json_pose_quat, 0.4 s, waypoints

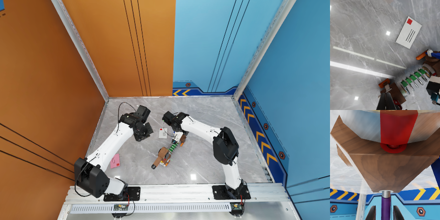R 366 -76 105, 47 -36 -81, 60 80 -1, 23. L 273 163 175, 23 -18 -96, 37 -89 26, 2. Camera -113 53 892, 63 0 -78, -1 -100 -2
{"right": {"position": [0.366, -0.076, 0.105], "rotation": [0.293, 0.299, 0.902, -0.103], "gripper": 0.023}, "left": {"position": [0.273, 0.163, 0.175], "rotation": [0.115, 0.969, 0.200, 0.093], "gripper": 0.002}}

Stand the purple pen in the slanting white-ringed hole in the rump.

{"right": {"position": [0.374, -0.080, 0.115], "rotation": [0.317, 0.300, 0.893, -0.112]}, "left": {"position": [0.261, 0.160, 0.180], "rotation": [0.113, 0.968, 0.202, 0.094]}}
